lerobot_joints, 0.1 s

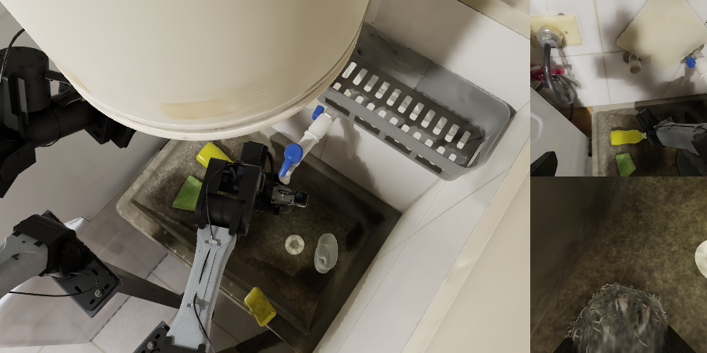R joints 29 188 117 -11 30 91, 435 -7 -84, 35 -37 -86, -87 -47 -16, 57. L joints 18 45 42 -33 16 11, 274 195 483, 83 -2 -55, -2 -100 -1, 92. Camera 143 -201 1124, 24 21 -95, 66 -75 0
{"right_j1.pos": 29.2, "right_j2.pos": 188.2, "right_j3.pos": 117.2, "right_j4.pos": -10.5, "right_j5.pos": 29.6, "right_j6.pos": 91.1, "right_grip.pos": 62, "left_j1.pos": 18.0, "left_j2.pos": 44.8, "left_j3.pos": 42.4, "left_j4.pos": -32.6, "left_j5.pos": 15.9, "left_j6.pos": 11.3, "left_grip.pos": 100}

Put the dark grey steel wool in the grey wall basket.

{"right_j1.pos": 29.3, "right_j2.pos": 186.5, "right_j3.pos": 114.9, "right_j4.pos": -9.6, "right_j5.pos": 29.6, "right_j6.pos": 91.2, "right_grip.pos": 57, "left_j1.pos": 18.0, "left_j2.pos": 44.8, "left_j3.pos": 42.4, "left_j4.pos": -32.6, "left_j5.pos": 15.9, "left_j6.pos": 11.3, "left_grip.pos": 100}
